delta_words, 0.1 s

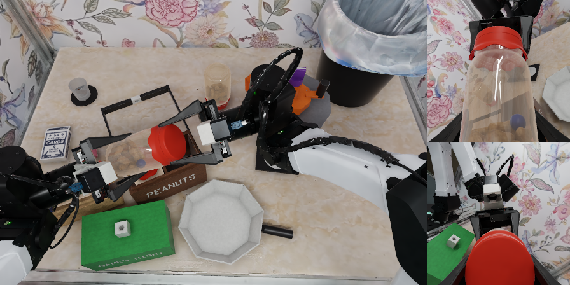R -81 448 264, -94 0 -33, -28 -54 79, 65. L -160 488 262, 87 8 48, 34 62 -71, 71. Camera 710, -2 86 51, 100 2 0

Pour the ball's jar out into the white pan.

R right 1 up 1 near 2 tipaway 1 ccw 2 close 11 L left 1 away 2 tipaway 0 close 41
